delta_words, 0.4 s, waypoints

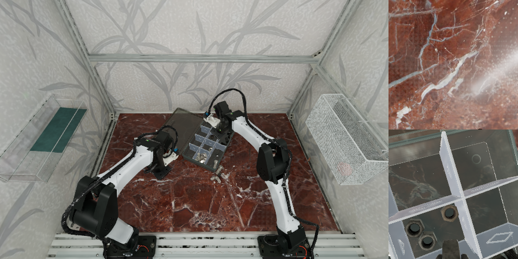R 119 800 637, -18 89 42, 68 -19 70, 12. L -153 778 384, -1 99 12, 73 9 -68, 37. Camera 886, 0 77 63, 100 0 0

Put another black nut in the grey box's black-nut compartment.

R left 15 down 29 away 20 cw 1 close 12 L right 0 tipaway 0 open 1
